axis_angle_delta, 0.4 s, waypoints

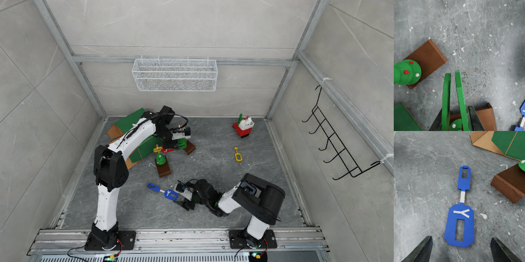R 182 26 35, 28 84 -47, 96 -28 7, 66. L 395 40 141, 5 -40 -91, -99 -15 1, 25. Camera -124 -42 876, 65 -2 -76, -1 -100 2

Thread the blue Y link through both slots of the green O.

right position: 0.1 0.7 1.7; rotation: 0.58 0.47 -0.66 6.3; gripper: 6.7
left position: 0.0 0.0 -0.1; rotation: 0.66 0.16 0.73 0.1; gripper: 1.3
